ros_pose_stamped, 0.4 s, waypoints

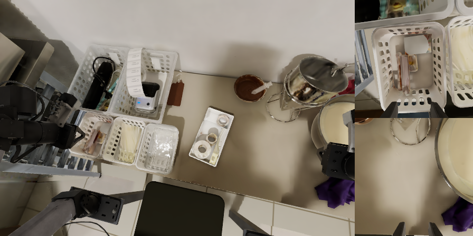R 273 -336 203, 41 0 -91, 0 -100 0, 26. L 214 361 157, 26 -3 -96, -13 -99 0, 36. Camera 140 -34 671, 33 16 -93, 20 -98 -10
right_pose: {position: {x: 0.2730, y: -0.3359, z: 0.2033}, orientation: {x: 0.978, y: 0.001, z: 0.210, w: 0.002}}
right_gripper: {position: 0.0262}
left_pose: {position: {x: 0.2143, y: 0.3614, z: 0.1572}, orientation: {x: 0.989, y: -0.064, z: 0.134, w: 0.006}}
left_gripper: {position: 0.0363}

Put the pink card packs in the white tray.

right_gripper: {position: 0.0269}
left_pose: {position: {x: 0.2100, y: 0.3850, z: 0.1246}, orientation: {x: 0.991, y: -0.052, z: 0.123, w: 0.012}}
left_gripper: {position: 0.0371}
